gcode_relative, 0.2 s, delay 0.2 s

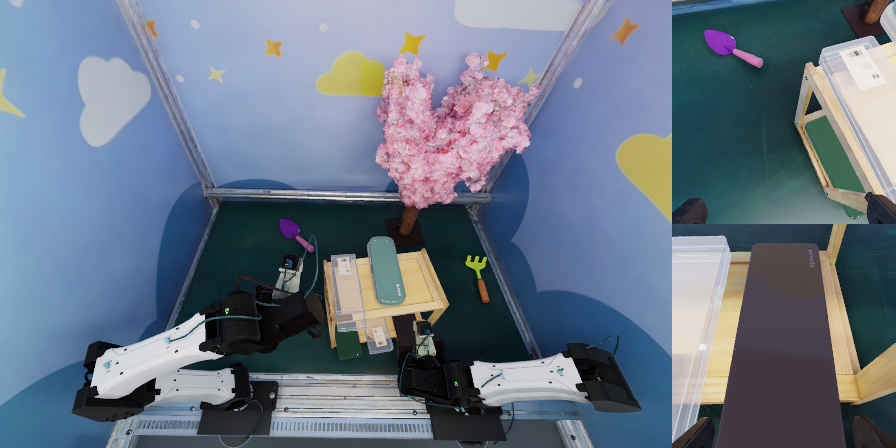R 141 -185 53, 81 11 -57, 14 -99 0, 84. L 162 143 300, 72 -14 -67, -18 -98 1, 91. Camera -123 57 899, 64 -1 -77, 1 -100 2

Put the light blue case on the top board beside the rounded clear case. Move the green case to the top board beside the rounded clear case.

T1 G91 G1 X-9.5 Y6.1 Z13.5 A0.5 B-0.2 C-0.2 S83.5
T2 G91 G1 X-13.4 Y-12.0 Z-7.9 A-0.5 B0.4 C-0.5 S91.6
